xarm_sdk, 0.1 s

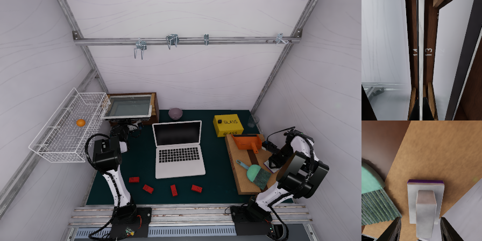R 223 -484 94, -4 1 -100, 49 -87 -2, 47. L 549 408 154, 100 3 0, 0 0 -100, 5. Camera -134 52 890, 66 0 -75, -1 -100 0
right.set_servo_cartesian([223.2, -484.0, 93.8, -178.6, 1.6, 29.6])
right.set_gripper_position(430)
left.set_servo_cartesian([549.0, 407.8, 154.4, -90.0, 0.3, -88.2])
left.set_gripper_position(43)

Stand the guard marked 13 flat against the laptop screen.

right.set_servo_cartesian([221.1, -483.2, 115.4, -178.5, 1.6, 29.6])
right.set_gripper_position(438)
left.set_servo_cartesian([548.8, 407.8, 154.2, -90.0, 0.3, -88.2])
left.set_gripper_position(0)
